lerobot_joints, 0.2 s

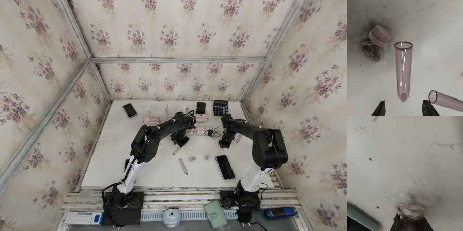R joints 4 102 61 -48 1 -54, 304 -282 31, 2 -1 -100, 86 -52 2, 21. L joints -45 130 110 -76 1 -4, 294 9 60, -8 7 -99, -66 -75 0, 41. Camera -133 56 875, 63 -2 -77, -2 -100 1
{"right_j1.pos": 3.8, "right_j2.pos": 102.5, "right_j3.pos": 61.4, "right_j4.pos": -48.2, "right_j5.pos": 0.9, "right_j6.pos": -54.4, "right_grip.pos": 22, "left_j1.pos": -45.0, "left_j2.pos": 130.3, "left_j3.pos": 110.0, "left_j4.pos": -75.7, "left_j5.pos": 0.8, "left_j6.pos": -3.5, "left_grip.pos": 44}

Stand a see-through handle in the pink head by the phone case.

{"right_j1.pos": 4.4, "right_j2.pos": 103.9, "right_j3.pos": 59.7, "right_j4.pos": -47.0, "right_j5.pos": 1.3, "right_j6.pos": -54.8, "right_grip.pos": 16, "left_j1.pos": -45.0, "left_j2.pos": 130.3, "left_j3.pos": 109.9, "left_j4.pos": -75.7, "left_j5.pos": 0.8, "left_j6.pos": -3.5, "left_grip.pos": 45}
